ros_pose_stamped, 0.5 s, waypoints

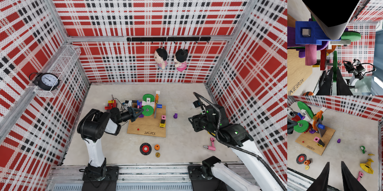R 226 -219 252, 67 24 -70, 33 -94 0, 30. L 343 67 160, 36 -93 3, -3 2 100, 9. Camera -126 56 880, 64 0 -77, -1 -100 0
right_pose: {position: {x: 0.2265, y: -0.2190, z: 0.2520}, orientation: {x: -0.910, y: -0.156, z: -0.379, w: 0.065}}
right_gripper: {position: 0.0296}
left_pose: {position: {x: 0.3429, y: 0.0669, z: 0.1602}, orientation: {x: 0.687, y: 0.123, z: 0.139, w: 0.702}}
left_gripper: {position: 0.0088}

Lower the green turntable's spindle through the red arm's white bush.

right_pose: {position: {x: 0.2265, y: -0.2191, z: 0.2519}, orientation: {x: -0.910, y: -0.155, z: -0.379, w: 0.065}}
right_gripper: {position: 0.0300}
left_pose: {position: {x: 0.3434, y: 0.0658, z: 0.1427}, orientation: {x: 0.689, y: 0.130, z: 0.137, w: 0.699}}
left_gripper: {position: 0.0000}
